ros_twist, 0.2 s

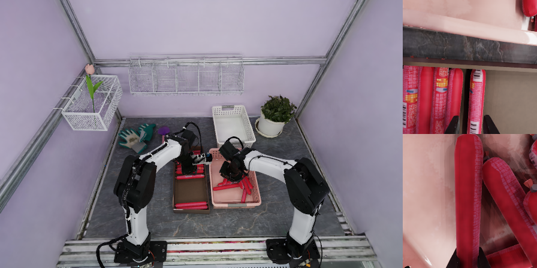R 304 -65 23, 13 17 -98, -45 -87 -21, 16. L 327 93 53, -1 -31 -95, -99 -12 5, 25. Camera -113 67 870, 64 -1 -77, -2 -100 0

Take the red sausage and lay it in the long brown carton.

right_twist: {linear: {x: 0.001, y: -0.005, z: 0.016}, angular: {x: -0.04, y: -0.03, z: 0.00}}
right_gripper: {position: 0.010}
left_twist: {linear: {x: -0.008, y: -0.045, z: 0.064}, angular: {x: -0.15, y: 0.26, z: 0.32}}
left_gripper: {position: 0.024}
